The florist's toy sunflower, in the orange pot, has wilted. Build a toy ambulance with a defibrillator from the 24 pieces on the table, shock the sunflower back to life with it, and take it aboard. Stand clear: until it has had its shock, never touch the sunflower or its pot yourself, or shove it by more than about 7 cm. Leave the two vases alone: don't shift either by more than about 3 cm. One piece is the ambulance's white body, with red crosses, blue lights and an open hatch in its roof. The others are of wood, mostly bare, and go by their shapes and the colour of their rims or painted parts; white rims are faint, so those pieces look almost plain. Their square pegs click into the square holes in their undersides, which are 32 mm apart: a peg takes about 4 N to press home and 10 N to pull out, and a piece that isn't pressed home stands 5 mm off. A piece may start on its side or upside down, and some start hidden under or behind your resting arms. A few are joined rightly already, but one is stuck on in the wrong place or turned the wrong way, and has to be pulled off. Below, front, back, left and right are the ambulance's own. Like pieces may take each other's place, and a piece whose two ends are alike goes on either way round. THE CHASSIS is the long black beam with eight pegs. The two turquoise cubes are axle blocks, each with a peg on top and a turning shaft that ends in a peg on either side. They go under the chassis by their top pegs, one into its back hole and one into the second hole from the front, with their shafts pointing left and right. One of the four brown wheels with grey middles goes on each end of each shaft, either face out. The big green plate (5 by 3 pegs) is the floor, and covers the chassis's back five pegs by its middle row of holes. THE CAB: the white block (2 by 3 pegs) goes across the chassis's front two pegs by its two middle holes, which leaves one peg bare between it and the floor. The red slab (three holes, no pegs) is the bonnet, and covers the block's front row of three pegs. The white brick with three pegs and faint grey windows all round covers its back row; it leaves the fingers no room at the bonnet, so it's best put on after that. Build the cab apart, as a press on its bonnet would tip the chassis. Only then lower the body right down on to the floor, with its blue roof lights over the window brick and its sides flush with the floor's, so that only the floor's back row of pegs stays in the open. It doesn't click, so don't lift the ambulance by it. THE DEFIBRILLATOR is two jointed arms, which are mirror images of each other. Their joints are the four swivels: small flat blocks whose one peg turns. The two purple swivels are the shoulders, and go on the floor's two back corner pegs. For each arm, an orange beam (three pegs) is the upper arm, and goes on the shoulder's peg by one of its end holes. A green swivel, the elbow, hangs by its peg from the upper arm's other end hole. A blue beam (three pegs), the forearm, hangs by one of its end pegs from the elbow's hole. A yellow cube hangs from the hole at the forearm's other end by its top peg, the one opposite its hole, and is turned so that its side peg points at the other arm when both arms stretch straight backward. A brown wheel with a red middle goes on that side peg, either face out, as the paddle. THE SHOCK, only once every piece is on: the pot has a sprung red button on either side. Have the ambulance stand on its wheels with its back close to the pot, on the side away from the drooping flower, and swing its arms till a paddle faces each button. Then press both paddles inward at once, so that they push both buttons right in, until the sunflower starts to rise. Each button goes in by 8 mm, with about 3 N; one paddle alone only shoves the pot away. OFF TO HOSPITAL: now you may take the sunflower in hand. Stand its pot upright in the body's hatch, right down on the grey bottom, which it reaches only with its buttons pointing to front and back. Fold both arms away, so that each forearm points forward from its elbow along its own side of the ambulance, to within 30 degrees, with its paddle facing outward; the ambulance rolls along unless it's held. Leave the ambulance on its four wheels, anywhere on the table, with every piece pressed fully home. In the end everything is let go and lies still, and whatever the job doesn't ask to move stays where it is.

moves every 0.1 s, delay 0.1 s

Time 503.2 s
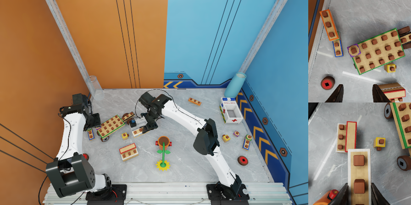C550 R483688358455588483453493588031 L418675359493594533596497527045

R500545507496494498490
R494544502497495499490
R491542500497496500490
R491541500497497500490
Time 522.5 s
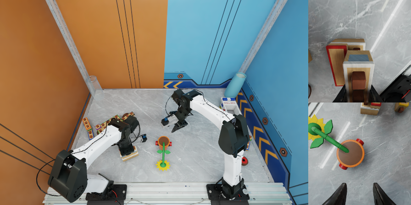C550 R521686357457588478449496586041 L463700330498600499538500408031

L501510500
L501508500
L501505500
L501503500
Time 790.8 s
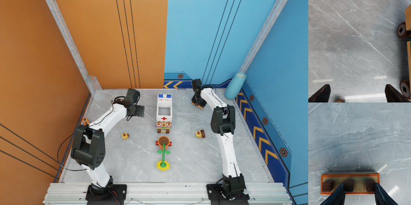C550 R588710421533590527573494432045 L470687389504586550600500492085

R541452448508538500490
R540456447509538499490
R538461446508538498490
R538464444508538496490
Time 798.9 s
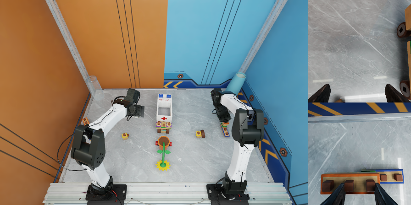C550 R615702385551586502501502400045 L470687389504586550600500492085

R499497500
R499497500
R499498500
hold
hold
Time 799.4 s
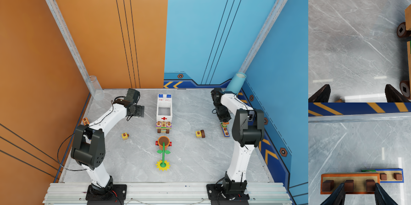C550 R615701385551586503501503400045 L470687389504586550600500492085

hold
hold
R500501499
R500501498
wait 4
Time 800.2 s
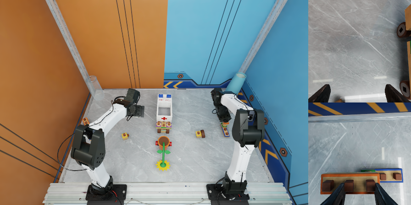C550 R615701384551586503501503400045 L470687389504586550600500492085

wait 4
R500500502
R500500502
R500500502
R500500502
R500500502
R500500502
R500500502
R500500502
R500500502
R500500502
R500500502
R500500502
hold
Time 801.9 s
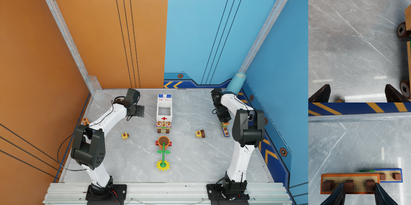C550 R615701384551586503501503400045 L470687389504586550600500492085

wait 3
R500504500499500500490
R500506500498500500490
R500508499
R500510499496500500490
R500513498496500500490
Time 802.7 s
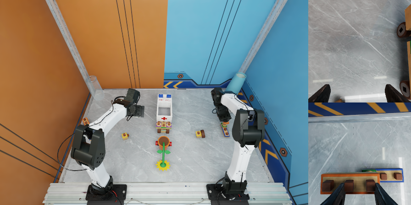C550 R615700385551586504501504400045 L470687389504586550600500492085

R500515497495500500490
R499516495495500500490
R499516495495500501490
R498516495495500501490
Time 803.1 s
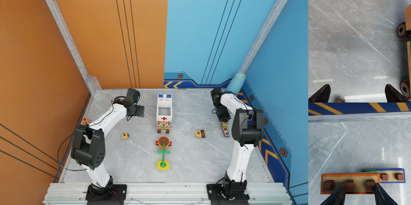C550 R615702385551586503501502400045 L470687389504586550600500492085

R497517495495500502490
R498516495495500501490
R498516495495500501490
R496521494495500503490
R494527493494500504490
R491534491492501506490
R488540490491501508490
R488540490491501508490
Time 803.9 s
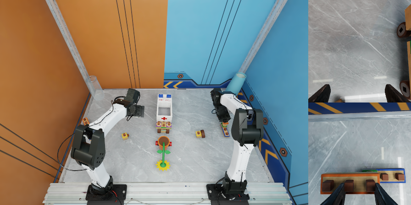C550 R615702385551586502501502400045 L470687389504586550600500492085

R489539489492501508490
R490539489491501508490
R493532490493501506490
R496525492494501504490
R498519494495500502490
R501513496496500500490
R500514496497500501490
R500514497497500501490
R500514496497501501490
R500514496497501501490
R500514497497501501490
R500514496497500501490
R500514497497500501490
R500514497497500501490
R500514496497500501490
R500514497497501501490
R500514497497501501490
R500514497497500501490
R500514497497500501490
R500514496497500501490
R500514497497501501490
R500514497497501501490
R500514497497501501490
R500514497497500501490
R500514497497500501490
R500514497497500501490
R500514496497500501490
R500514496497501501490
R500514496496501501490
R500514495496500501490
R500508495497500501490
R500503494497500501490
R500504493497500501490
R500504492497501501490
R500504491497501501490
R500504491497501501490
R500504490497500501490
R500504489497500501490
R500504488497500501490
R500505488497500501490
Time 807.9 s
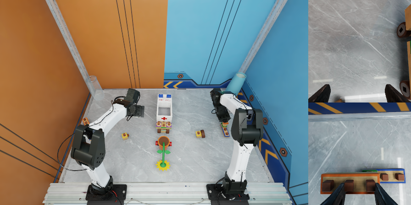C550 R615702385551586502502502400045 L470687389504586550600500492085

R500505488496501501490
R500505488496501501490
R500505488496501501490
R500505488496500501490
R500505488496500501490
R500505488496500501490
R500506488496501501490
R500505488496501501490
R500505488496500501490
R500505488495500501490
R500503491497500501490
R500500494498500501490
R500498495499500501490
R501496497500501501490
R501496497
R500496497
R500496497
R500496497
R501496497
R501496497
R500496497
R499496498
R500496498
R500496498
R500496498
R499497498
R500496498
R500497498
R500497498
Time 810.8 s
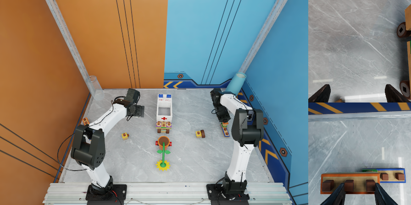C550 R614702385550586503502502400045 L470687389504586550600500492085

R500497498
R500496498
R500496498
R500497498
R500497498
R500497498
R500497498
R500496498
R500497498
R499497499
R500497499
R500497499
R501497498
R501497497
R501497497
R501497497
R501497497
R501497497
R502497498
R502497499
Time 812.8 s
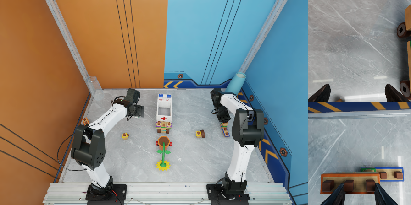C550 R614702384549587503502502400045 L470687389504586550600500492085

R502498499
R502499499
R502499499
R502499500
R502499500
R502499500
R502499500
R502499500
R502499500
R502499500
R502499500
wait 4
R502499502
R503500503
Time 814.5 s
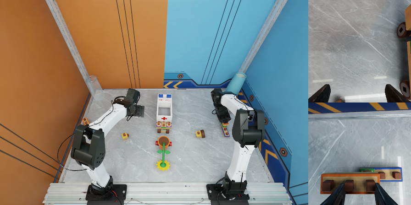C550 R614702384550587503501502400045 L470687389504586550600500492085

R502500503
R501500503
R500500504
R500500504
